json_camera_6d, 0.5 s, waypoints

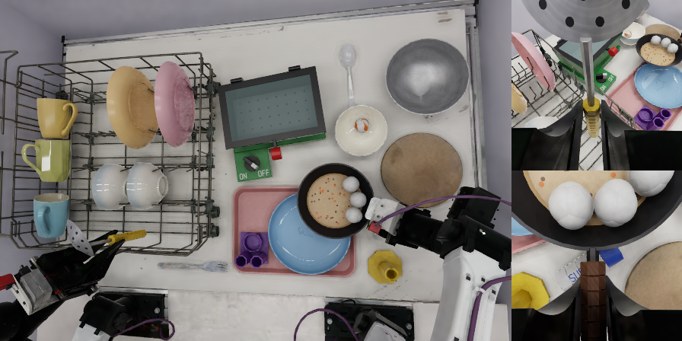R 286 105 743, -48 -16 86, 33 -94 0, 19. L -252 123 596, 71 -70 5, 70 69 -19, 16. Camera 876, -19 -8 -98
{"right": {"position": [0.286, 0.105, 0.743], "rotation": [-0.816, -0.285, -0.503, 0.329, -0.944, 0.002], "gripper": 0.019}, "left": {"position": [-0.252, 0.123, 0.596], "rotation": [-0.097, -0.167, -0.981, 0.699, 0.691, -0.186], "gripper": 0.016}}

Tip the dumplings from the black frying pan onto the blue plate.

{"right": {"position": [0.291, 0.098, 0.737], "rotation": [-0.889, -0.194, -0.414, 0.284, -0.944, -0.167], "gripper": 0.000}, "left": {"position": [-0.253, 0.123, 0.597], "rotation": [-0.097, -0.167, -0.981, 0.699, 0.690, -0.187], "gripper": 0.000}}
